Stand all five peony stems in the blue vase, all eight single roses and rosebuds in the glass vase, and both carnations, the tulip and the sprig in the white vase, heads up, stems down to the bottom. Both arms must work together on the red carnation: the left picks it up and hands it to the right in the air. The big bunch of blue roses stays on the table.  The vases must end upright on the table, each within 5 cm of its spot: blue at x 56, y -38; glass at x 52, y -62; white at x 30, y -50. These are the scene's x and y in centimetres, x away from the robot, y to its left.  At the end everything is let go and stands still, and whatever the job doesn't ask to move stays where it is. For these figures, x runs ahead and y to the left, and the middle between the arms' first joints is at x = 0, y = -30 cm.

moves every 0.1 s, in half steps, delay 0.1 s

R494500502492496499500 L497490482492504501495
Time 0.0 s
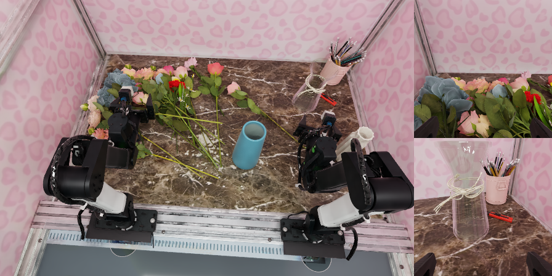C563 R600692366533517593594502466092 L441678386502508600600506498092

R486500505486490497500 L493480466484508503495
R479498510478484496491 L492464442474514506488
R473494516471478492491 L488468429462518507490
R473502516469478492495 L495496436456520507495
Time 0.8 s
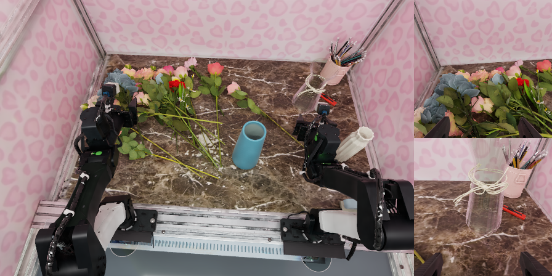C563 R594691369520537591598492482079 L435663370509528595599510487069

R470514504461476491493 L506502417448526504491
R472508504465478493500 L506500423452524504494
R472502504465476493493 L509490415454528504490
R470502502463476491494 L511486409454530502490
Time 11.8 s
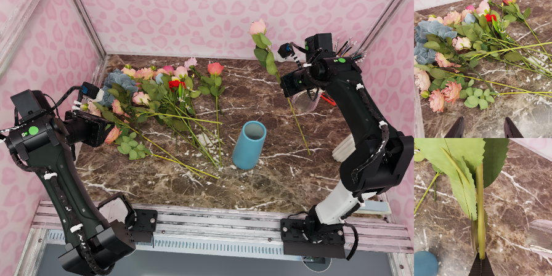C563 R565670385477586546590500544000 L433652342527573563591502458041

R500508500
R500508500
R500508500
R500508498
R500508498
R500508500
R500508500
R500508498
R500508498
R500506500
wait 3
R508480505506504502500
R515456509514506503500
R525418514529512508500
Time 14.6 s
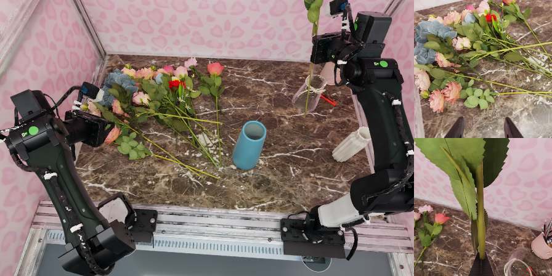C563 R579628397483544588598500519000 L433652342527573563591502458041

R534344501553518510500
R540344503553520510500
R555332508557522512500
R546362504547518508500
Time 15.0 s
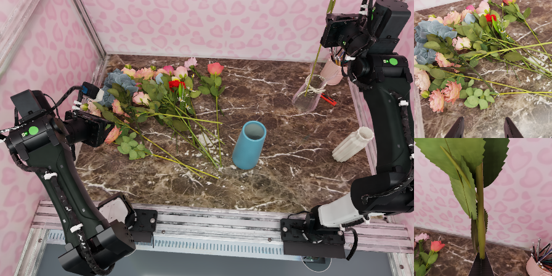C563 R584612400488525596599503512000 L433652342527573563591502458041

R555396514539516507500
R564428523529512506500
R577450532520510504500
R579462530516506503500
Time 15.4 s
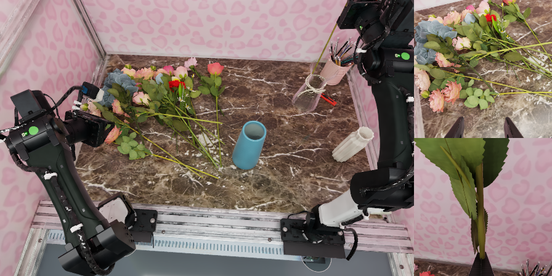C563 R593600404495509599600505504000 L433652342527573563591502458041

R549482516514500501500
R524496504514498499500
R506514498514496499500
R500532494510496499500
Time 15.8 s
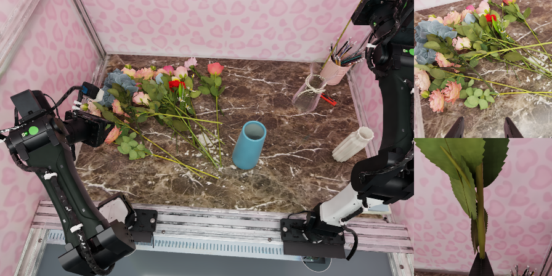C563 R604603409498508600600507501000 L433652342527573563591502458041

R497530486512498499500
R498512478518500499500
R500504474522500498500
R500510476520500498500
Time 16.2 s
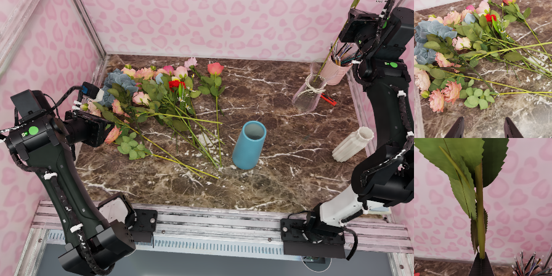C563 R603620411497512599600509502000 L433652342527573563591502458041

R500522480516500501500
R503528484516500501500
R503504484516500501500
R501502484518500499500
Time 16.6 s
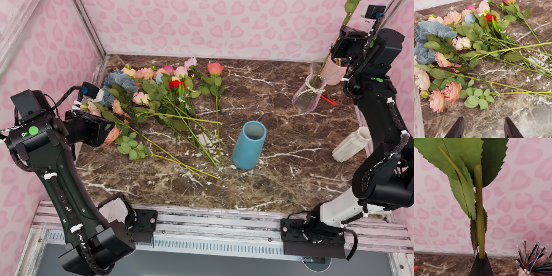C563 R603633410496514599599511502000 L433652342527573563591502458041

R501506484518500499500
R501508484516500499500
R503516488514502501500
R505510492516502501500
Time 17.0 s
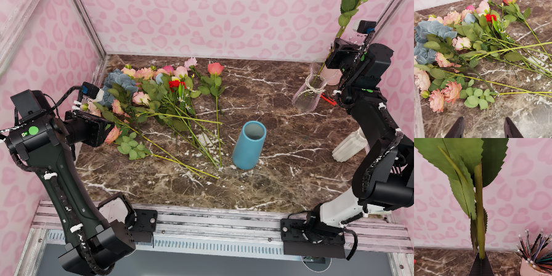C563 R603642409496514599599512503000 L433652342527573563591502458041

R506516494514502501500
R506520496510502499500
R506516500510500499500
R506516500508500499500
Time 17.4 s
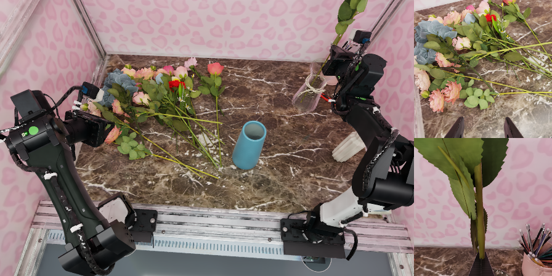C563 R603648408496512599599513503000 L433652342527573563591502458041

R506512500508500499500
R506506500508502499500
R506498500508502499500
R506498500508502499500
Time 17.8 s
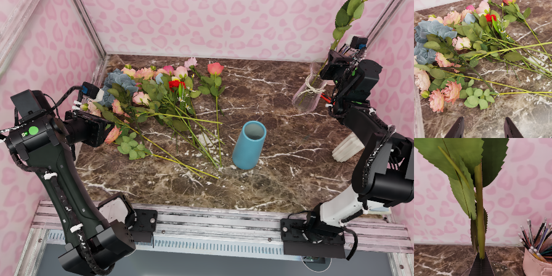C563 R603653408496512599599514503000 L433652342527573563591502458041

R506500500506502500500
R506506500
R506508500
R506504500
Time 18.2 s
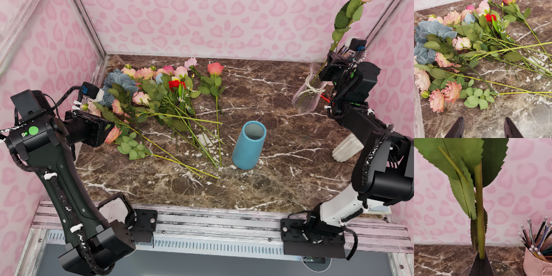C563 R603654408496511599599514503000 L433652342527573563591502458041

R506498498
R506490498506502500500
R506488498506502500500
R506490498506502500500
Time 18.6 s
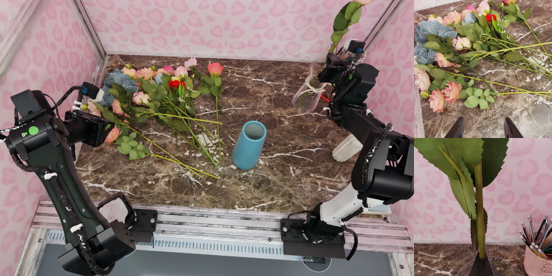C563 R603656408496511599599514503000 L433652342527573563591502458041

R506490498
R504492498
R504492500
R502496500
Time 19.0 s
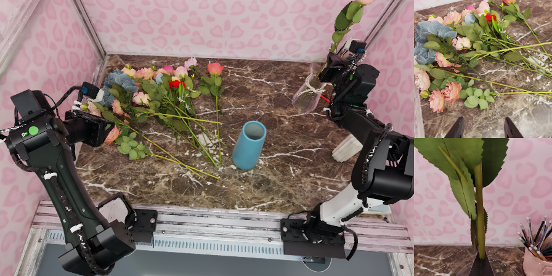C563 R604655408496509600599514503000 L433652342527573563591502458041

hold
hold
hold
hold
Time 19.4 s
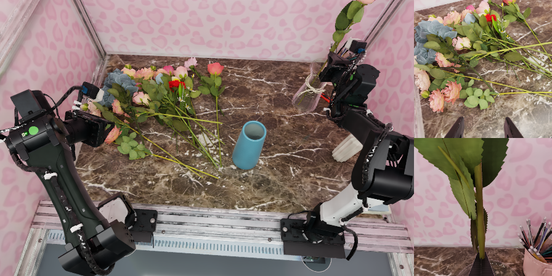C563 R604654408496508600599514503000 L433652342527573563591502458041

R500500500500500500532
R500500500500500500532
R500500500500500500521
hold
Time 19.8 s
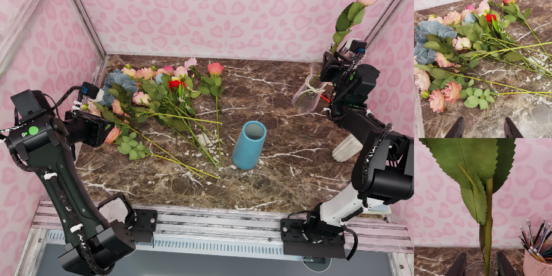C563 R604654408496508600599514503032 L433652342527573563591502458041

hold
hold
R501500484
R502496470
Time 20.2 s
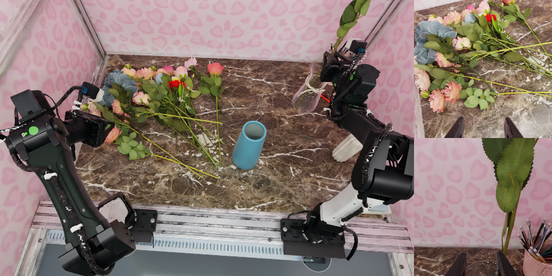C563 R604654408496508600599514503032 L433652342527573563591502458041

R502488446
R500466426
R498454418506498498500
R496458424504496498500
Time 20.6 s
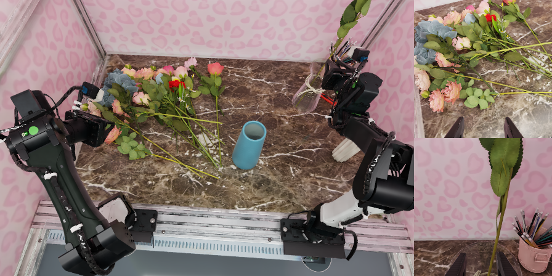C563 R605656400498510600599514501032 L433652342527573563591502458041

R495474440
R492490452
R491498461496496500500
R491500467496496500500
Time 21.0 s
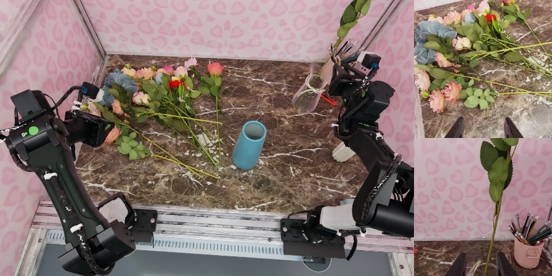C563 R606651390498507600599514501032 L433652342527573563591502458041

R494496470
R494492472
R494492480
R492492481
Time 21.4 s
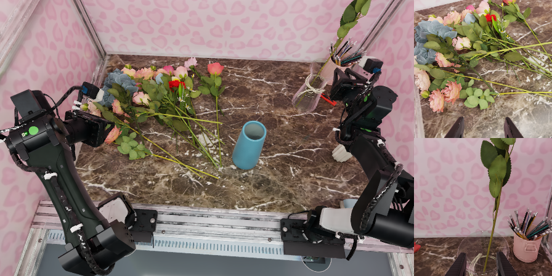C563 R606651387498508600599514501032 L433652342527573563591502458041

R494494480
R494496476
R494494478
R493494485
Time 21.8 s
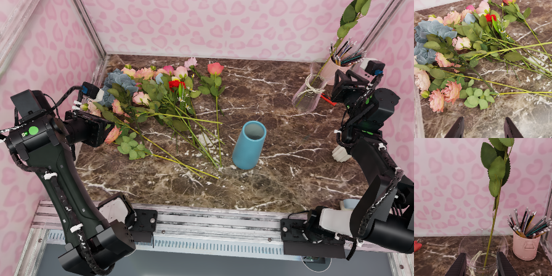C563 R606650385498508600599514501032 L433652342527573563591502458041

R493496490
R493498492
R493498492
R496496494
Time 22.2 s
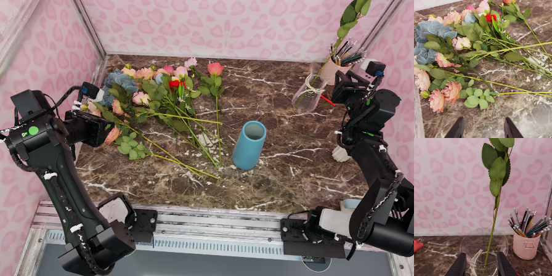C563 R606650384497508600599514502032 L433652342527573563591502458041

R496496496
hold
hold
hold
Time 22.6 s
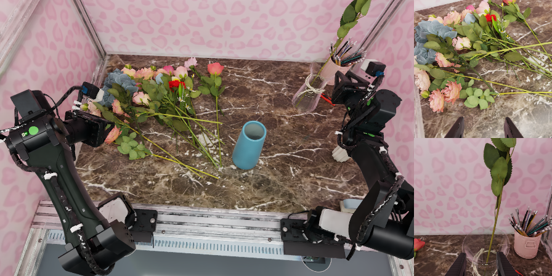C563 R605650383496509600599514502032 L433652342527573563591502458041

hold
hold
R484496481498496498500
R467492460494494496500
R451492440490492495500
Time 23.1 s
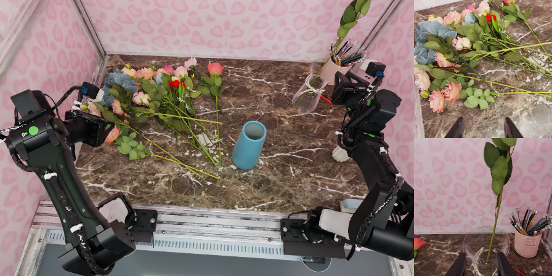C563 R604649381496509599599514503032 L433652342527573563591502458041

R443496432485490493500
R439510435479490494500
R457526457478494496500
R459534457476494496500
